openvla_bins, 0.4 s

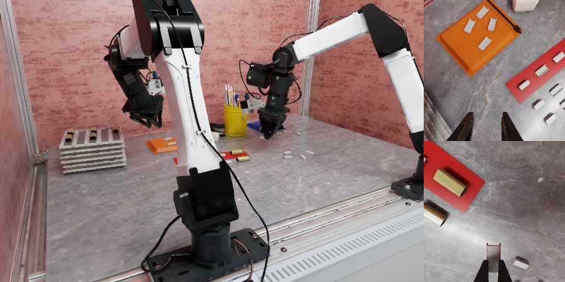R 179 -19 957, -12 89 43, 59 -29 75, 13. L -169 -50 885, 21 61 76, 94 9 -33, 32. Camera 360, 0 -95 -32

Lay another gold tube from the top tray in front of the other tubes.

96 136 101 128 73 111 19 87 112 139 122 79 113 92
